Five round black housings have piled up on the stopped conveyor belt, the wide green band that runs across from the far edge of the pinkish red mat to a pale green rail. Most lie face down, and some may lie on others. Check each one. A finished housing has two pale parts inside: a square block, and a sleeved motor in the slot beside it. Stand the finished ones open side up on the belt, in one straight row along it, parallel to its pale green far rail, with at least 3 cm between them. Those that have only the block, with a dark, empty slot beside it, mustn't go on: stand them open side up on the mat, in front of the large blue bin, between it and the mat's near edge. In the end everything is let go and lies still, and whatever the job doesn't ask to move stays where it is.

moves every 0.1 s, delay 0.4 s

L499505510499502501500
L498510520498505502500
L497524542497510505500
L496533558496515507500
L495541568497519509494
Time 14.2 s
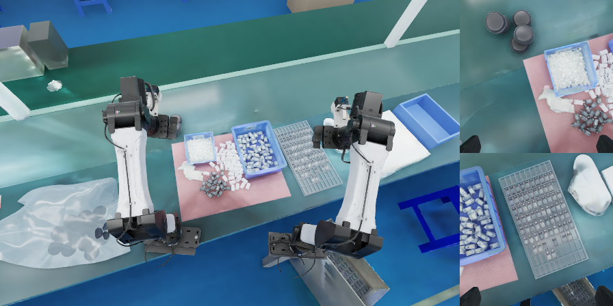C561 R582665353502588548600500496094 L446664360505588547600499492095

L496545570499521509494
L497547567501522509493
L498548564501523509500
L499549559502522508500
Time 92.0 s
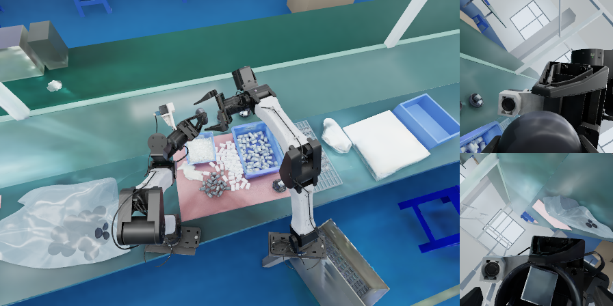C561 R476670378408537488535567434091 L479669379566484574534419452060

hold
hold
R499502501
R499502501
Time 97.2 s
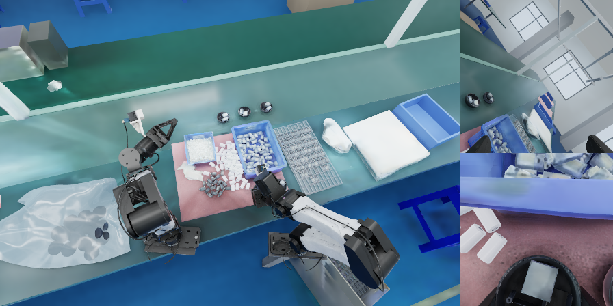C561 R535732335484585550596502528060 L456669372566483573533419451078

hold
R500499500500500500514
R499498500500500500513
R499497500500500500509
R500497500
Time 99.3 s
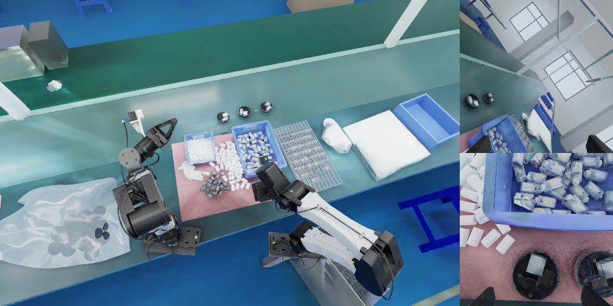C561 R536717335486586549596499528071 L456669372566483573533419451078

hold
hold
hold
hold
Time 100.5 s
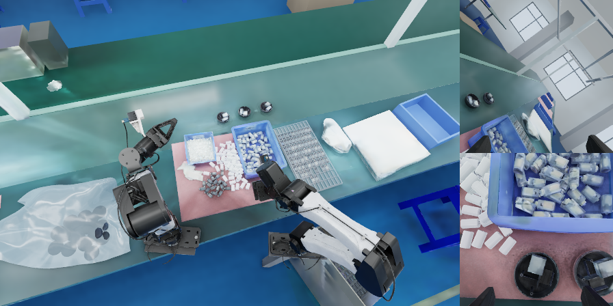C561 R535714335486585550596500528071 L456669372566483573533419451078

hold
hold
hold
hold
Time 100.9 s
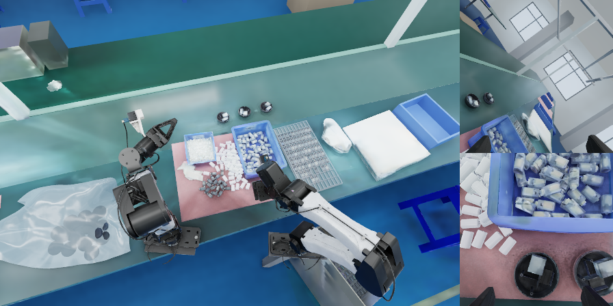C561 R535714335486585550596500528071 L456669372566483573533419451078

done
